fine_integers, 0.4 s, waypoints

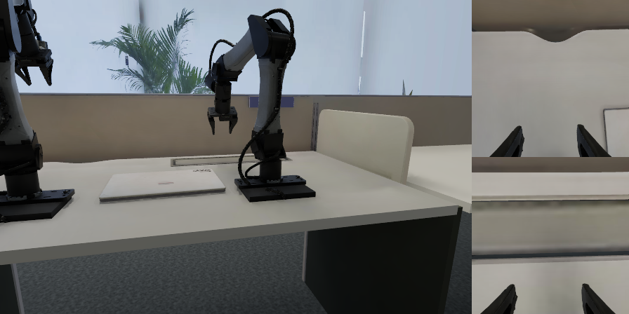R 327 -228 131, 41 -4 -91, -1 -100 3, 63. L 250 345 303, 49 -1 -87, -1 -100 0, 52. Camera -734 -39 252, 95 -22 -20, -22 -97 0
32716,-22832,13113,30375,-82,6453,6273,24958,34458,30289,30349,-65,7884,5206

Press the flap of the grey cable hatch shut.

30187,-22205,15944,30669,74,6228,6252,24939,34450,30274,30352,-70,7854,5202
